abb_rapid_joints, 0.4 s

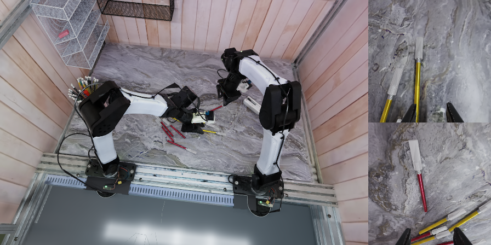R joints 23 116 99 -74 -8 84, 347 -139 100, -7 13 -99, -88 -47 0, 41. L joints -48 102 56 -11 31 37, 209 -54 59, -6 -69 -73, -100 8 1, 31. Camera -192 -1 850, 47 3 -88, 11 -99 2
T_ROB_R: MoveAbsJ [22.6,116.4,98.9,-73.6,-8.0,84.0], vmax, fine, tool0;
T_ROB_R: g_MoveTo 40.6;
T_ROB_L: MoveAbsJ [-48.1,102.3,56.2,-11.3,30.8,37.4], vmax, fine, tool0;
T_ROB_L: g_MoveTo 31.1;

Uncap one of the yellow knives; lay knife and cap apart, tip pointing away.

T_ROB_R: MoveAbsJ [22.6,116.4,99.0,-73.7,-8.0,84.0], vmax, fine, tool0;
T_ROB_R: g_MoveTo 39.8;
T_ROB_L: MoveAbsJ [-48.1,104.9,56.5,-8.6,30.5,37.0], vmax, fine, tool0;
